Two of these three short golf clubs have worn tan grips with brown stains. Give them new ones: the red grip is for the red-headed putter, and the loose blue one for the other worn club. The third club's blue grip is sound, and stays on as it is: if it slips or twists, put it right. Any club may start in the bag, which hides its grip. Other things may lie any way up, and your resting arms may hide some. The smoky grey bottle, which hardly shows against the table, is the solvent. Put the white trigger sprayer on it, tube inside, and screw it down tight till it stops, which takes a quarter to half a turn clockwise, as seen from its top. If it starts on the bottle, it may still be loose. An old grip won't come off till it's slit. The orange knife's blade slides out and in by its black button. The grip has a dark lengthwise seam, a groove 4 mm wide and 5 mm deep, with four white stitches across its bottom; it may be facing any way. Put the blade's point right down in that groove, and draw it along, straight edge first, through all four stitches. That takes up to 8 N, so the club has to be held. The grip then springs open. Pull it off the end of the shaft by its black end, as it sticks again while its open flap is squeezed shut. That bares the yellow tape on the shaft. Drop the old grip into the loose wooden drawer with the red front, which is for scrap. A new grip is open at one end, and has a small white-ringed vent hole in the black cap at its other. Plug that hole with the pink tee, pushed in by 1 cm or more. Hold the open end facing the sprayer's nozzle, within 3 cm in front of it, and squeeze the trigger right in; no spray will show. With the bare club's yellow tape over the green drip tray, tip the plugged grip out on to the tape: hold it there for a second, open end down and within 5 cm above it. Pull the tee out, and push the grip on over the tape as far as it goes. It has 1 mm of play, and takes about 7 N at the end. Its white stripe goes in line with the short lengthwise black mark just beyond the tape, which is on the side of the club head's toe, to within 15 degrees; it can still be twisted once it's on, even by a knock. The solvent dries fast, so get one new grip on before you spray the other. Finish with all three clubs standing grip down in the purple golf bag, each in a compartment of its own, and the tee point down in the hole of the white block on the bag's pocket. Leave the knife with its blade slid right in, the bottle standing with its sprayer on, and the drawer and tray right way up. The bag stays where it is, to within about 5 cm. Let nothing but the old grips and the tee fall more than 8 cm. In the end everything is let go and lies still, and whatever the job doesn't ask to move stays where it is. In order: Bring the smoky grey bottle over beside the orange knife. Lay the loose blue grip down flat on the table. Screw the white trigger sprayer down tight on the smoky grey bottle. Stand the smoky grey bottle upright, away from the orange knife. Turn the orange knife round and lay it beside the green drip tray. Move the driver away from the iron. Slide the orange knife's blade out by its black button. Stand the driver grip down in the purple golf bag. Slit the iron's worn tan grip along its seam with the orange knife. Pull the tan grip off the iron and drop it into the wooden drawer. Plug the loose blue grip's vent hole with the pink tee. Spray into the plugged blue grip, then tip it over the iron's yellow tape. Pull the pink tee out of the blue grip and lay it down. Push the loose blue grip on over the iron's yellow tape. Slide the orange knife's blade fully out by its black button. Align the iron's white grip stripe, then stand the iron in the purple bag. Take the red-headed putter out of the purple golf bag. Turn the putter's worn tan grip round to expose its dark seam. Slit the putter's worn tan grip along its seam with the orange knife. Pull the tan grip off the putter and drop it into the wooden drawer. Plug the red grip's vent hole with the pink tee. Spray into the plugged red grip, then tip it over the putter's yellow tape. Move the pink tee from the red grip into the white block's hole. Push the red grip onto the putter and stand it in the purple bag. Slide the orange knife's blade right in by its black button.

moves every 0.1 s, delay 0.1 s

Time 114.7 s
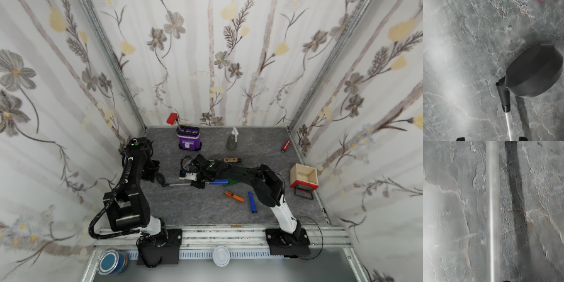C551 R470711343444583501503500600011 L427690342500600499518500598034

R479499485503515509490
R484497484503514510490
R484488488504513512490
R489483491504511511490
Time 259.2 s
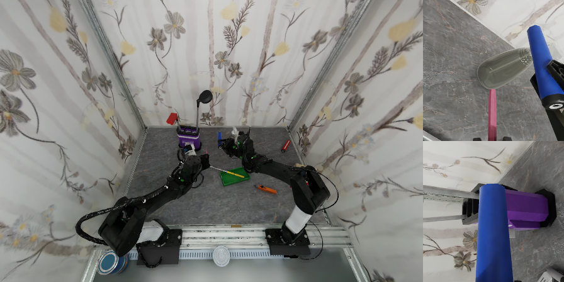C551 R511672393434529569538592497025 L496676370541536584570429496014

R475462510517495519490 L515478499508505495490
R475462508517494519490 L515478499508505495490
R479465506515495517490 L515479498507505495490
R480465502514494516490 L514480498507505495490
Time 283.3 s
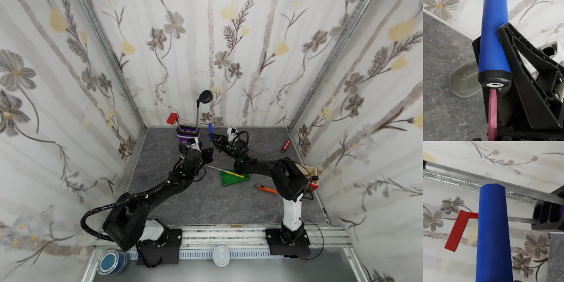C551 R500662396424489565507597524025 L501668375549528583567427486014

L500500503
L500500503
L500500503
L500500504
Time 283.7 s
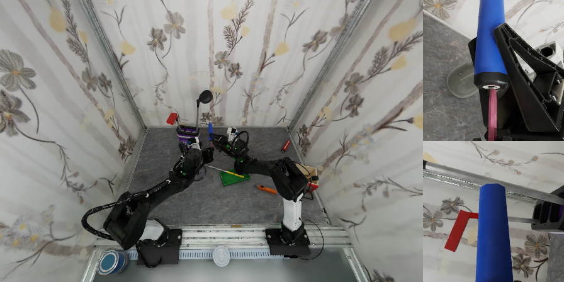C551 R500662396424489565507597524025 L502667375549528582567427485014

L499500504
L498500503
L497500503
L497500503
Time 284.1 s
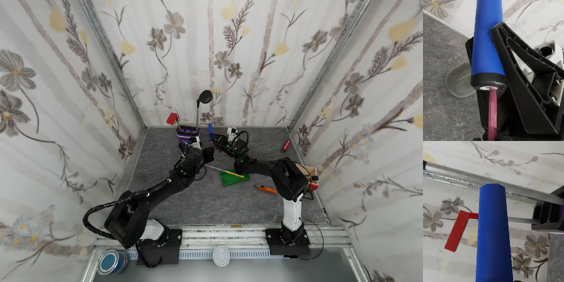C551 R500662396424489565507597524025 L502667376550528582567427485014

L497500503
L497500503
L497499503
L497499502
L497499502
L497499502
L497499502
L497499502
L498499502
L498499502
L498499502
L498499502
L498499502
L498499502
L498499501
L499499501
hold
L499499501
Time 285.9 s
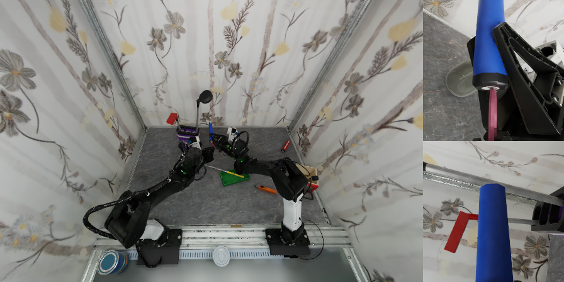C551 R500662396425489565507597524025 L502668376550529582567427485014

L499499501
L498500497
L498501494
L498502492
L498503489
L498504486
L498504484
L500503485
L502502487
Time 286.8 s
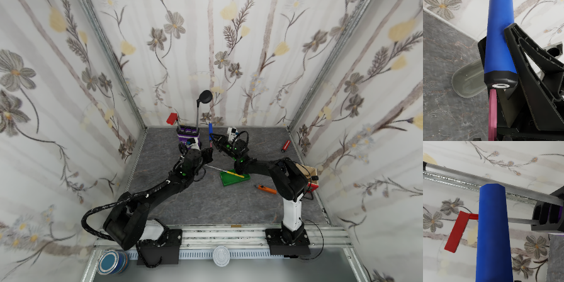C551 R500662396425489565507597524025 L500669375548529583568428487014

L503502489
L503501489
L503502489
L503502489
L503502489
L503502490
L504501490
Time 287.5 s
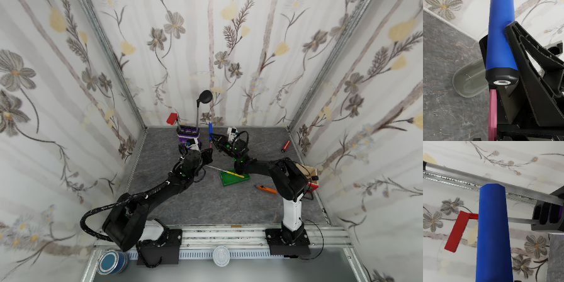C551 R500662396425489565507597524025 L500669374547529583568428487014

L503500492
L503500493
L502500494
L502500494
L502500494
L502500494
L502501494
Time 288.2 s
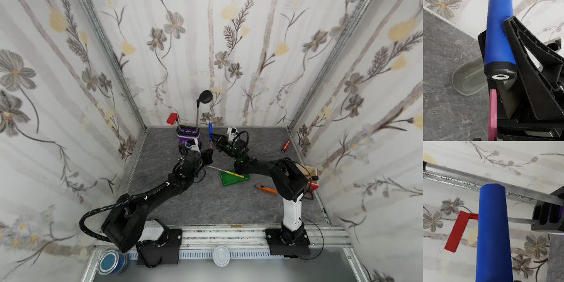C551 R500662396425489565507597524025 L500669373548529583568428486014

L502500495
L502501497
L501501498
L501501498
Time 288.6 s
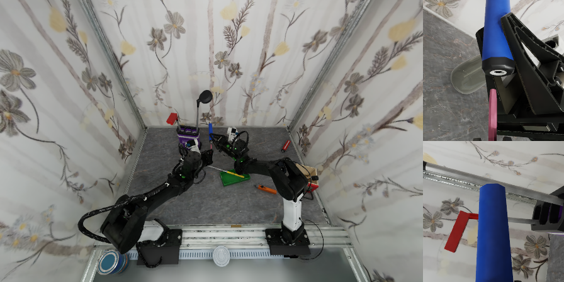C551 R500662396425489565507597524025 L501669372548528583567427486014

L501501498
L501501498
L501501498
L501501498
L501500498
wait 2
L501499502
L502498504500499500490
L502498505
L502497507
L502497508
L502496509
L502496510
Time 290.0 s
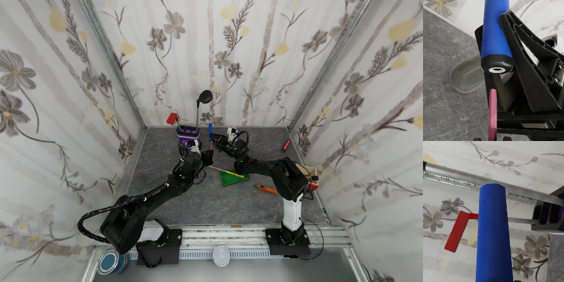C551 R500662396425489565507597524025 L501669372549528583567427486014

L501497510
L502498508
L502499507
L502498507
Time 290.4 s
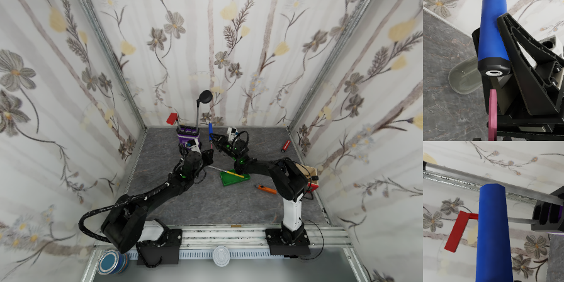C551 R500662396425489565507597524025 L501668373549528583567427485014

L502498507
L502498507
L502498507
L502498507
L501499505
L500501503
L499502502
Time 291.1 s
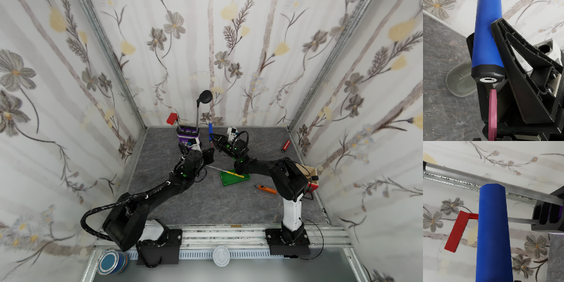C551 R500662396425489565507597524025 L502667374549527583566427485014

L499502501
L499502501
L499501501
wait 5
L499502500
L499503500
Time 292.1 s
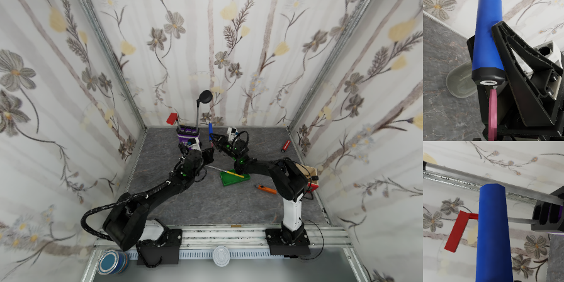C551 R500662396425489565507597524025 L502667374548527583567427485014

L500503500
L500503500
L500502500
hold
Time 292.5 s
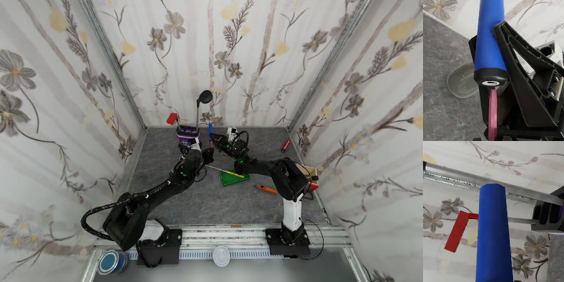C551 R500662396425489565507597524025 L502667374548528583567427486014

hold
hold
hold
hold
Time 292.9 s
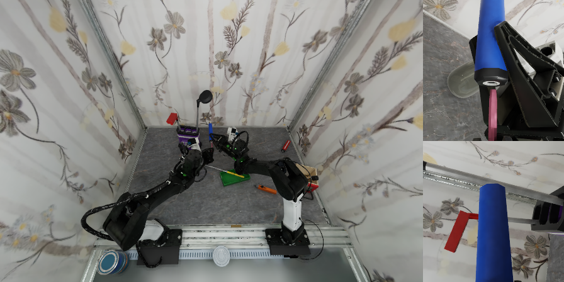C551 R500662396425489565507597524025 L502668374548528583567427486014

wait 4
L500500502
L499500503
L499500503
L500499503
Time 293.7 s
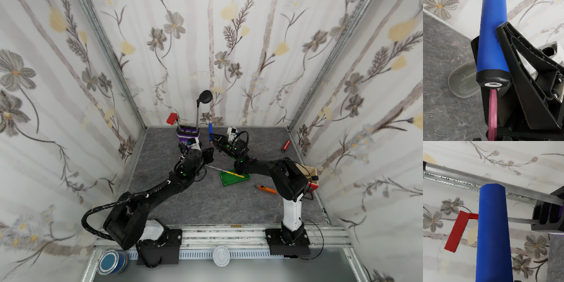C551 R500662396425489565507597524025 L501668375548528583567427486014

L500499503
L500499503
L499500503
L500500503
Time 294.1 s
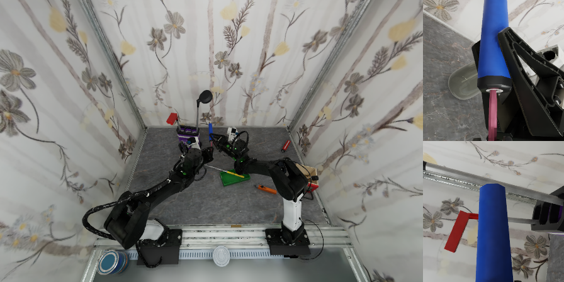C551 R500662396425489565507597524025 L501668376548528583567427486014

L500499503499501501490
L500500502
hold
L500502499
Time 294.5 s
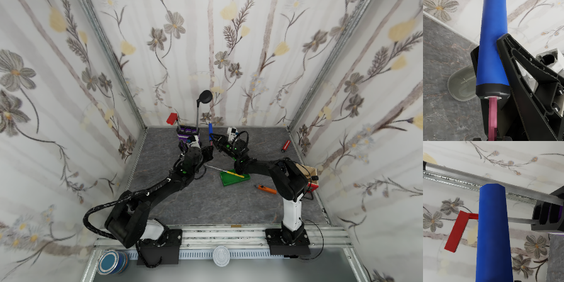C551 R500662396425489565507597524025 L501667377548529583567427487014

L500502500
hold
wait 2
L500500501
L501500502
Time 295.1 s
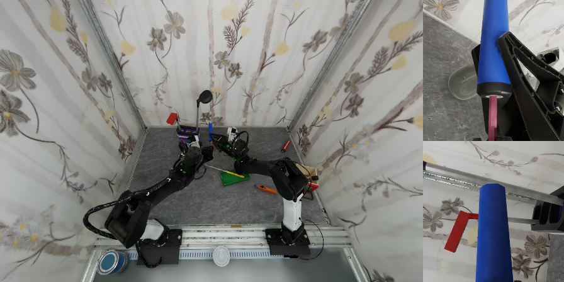C551 R500662396425489565507597524025 L501667377549529582567427487014

L500499505501500500490
L500499507
L499498508
R498499498 L499497509
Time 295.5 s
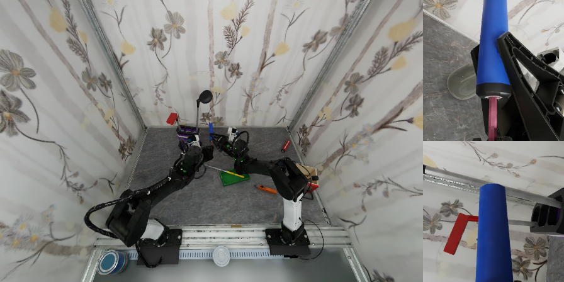C551 R501662397426490566508597524025 L502667378550530581567427486014

R496499497 L498497510
R495499496 L497496511
R494499495500497500490 L496496510
R492499493500496500490 L495496508501497500490
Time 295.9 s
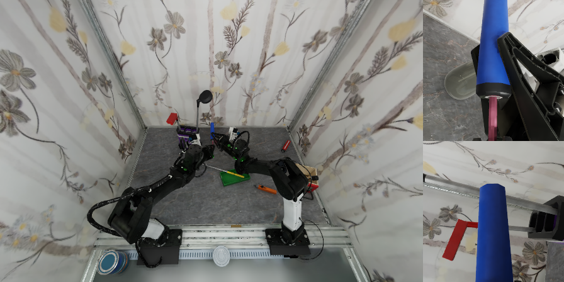C551 R502662398428490568508597523025 L503667379552530580566427485014

R491499492500495500490 L494496507502496500490
R491498492500495500490 L494496507502496500490
R491498492500495500490 L494496507502496500490
R491498492500495500490 L493496507502496500490
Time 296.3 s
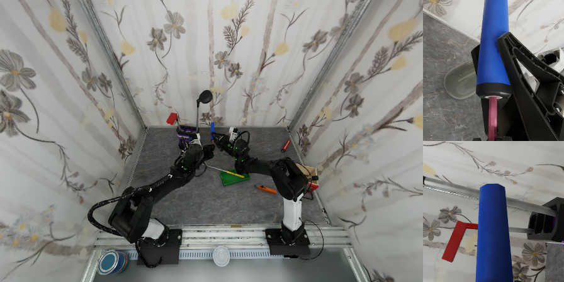C551 R502662398428490568508597523025 L503667379552531580566427485014

R491498492501495500490 L493496507502496500490
R491498492501495500490 L493496507502496499490
R491498492501495500490 L494496507502496499490
R491498492501495500490 L494496507502496499490
R491498492501495501490 L494496507502496499490
R491498492501495501490 L493496507502496500490
R491498492501496500490 L494496507502496500490
R491498492501496500490 L494496506502496499490
R491498492501496501490 L494496506502496499490
R491498492501496500490 L494496506502496499490
R491498492501496500490 L494496506502496500490
R492498492501496500490 L494496506502496500490
R491498492501496500490 L495496508502497500490
R491498492501496501490 L495496510502497500490
R491498492501496501490 L496496512502498500490
R491498491501495501490 L496495513
R489497490501494501490 L496495513
R488497489501494501490 L496494513502498500490
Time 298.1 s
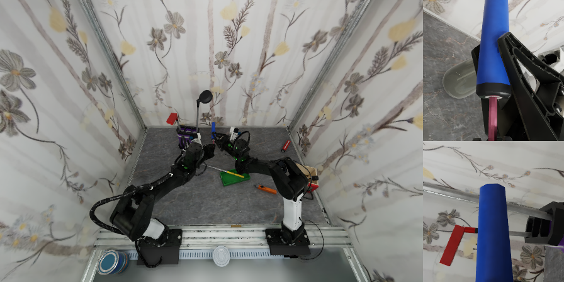C551 R504662399429490570509597522025 L504668381553531579566426484014

R486497487501493500490 L495494514502498500490
R485497486501493500490 L495494514502498501490
R483497485501492500490 L494495513503497501490
R482496484501491501490 L493494512503496501490
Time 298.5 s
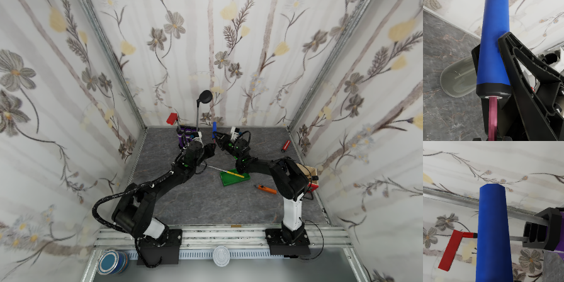C551 R505663401431491572510597521025 L505668382555532577566426484014

R481495483502491501490 L492493511504495500490
R481494483502491501490 L492493511504495500490
R481494483502491501490 L492493511504495500490
R481495483502491501490 L492493511504495500490
R481494483502491501490 L492493510504495500490
R481495483502491501490 L492493510504495500490
R481494483502491501490 L492493511504495500490
R481494483502491501490 L492493511504495500490
R481494483502491501490 L492493511504495500490
R481494483502491501490 L492493510504495500490
R481494483502491501490 L492493511504495500490
R481495483502491501490 L496496505502497500490
R481494483502491501490 L499500499500500500490
R481494483502491501490 L499500499
R481494483502491501490 L499499502
R481494483502491501490 L499499504
R481494483502491501490 L499498506
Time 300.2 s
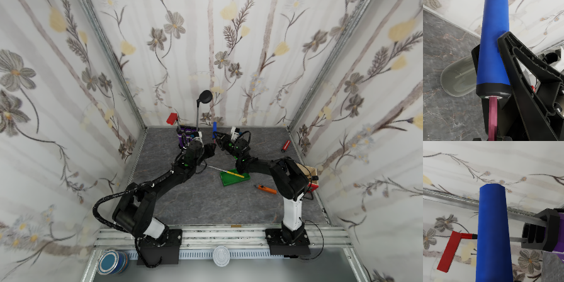C551 R505663401431491572510597521025 L505668382556533576566427483014

R482494483502491501490 L500498508
R482494483502491501490 L500497511502499500490
R481494483502491501490 L500497513
R480494482502490501490 L499496514503498500490
